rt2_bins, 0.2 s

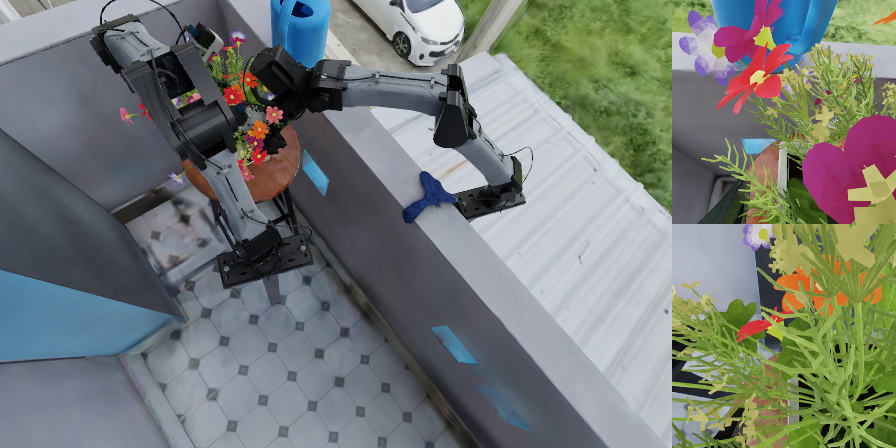R 217 307 134, -19 79 -58, 96 28 8, 52. L 378 299 155, 22 -85 -48, -95 -30 10, 53. Camera -194 317 777, 28 -23 -93, -31 -94 14

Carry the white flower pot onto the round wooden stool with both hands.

0 129 128 129 129 128 129 107 128 128 128 129 128 128 107
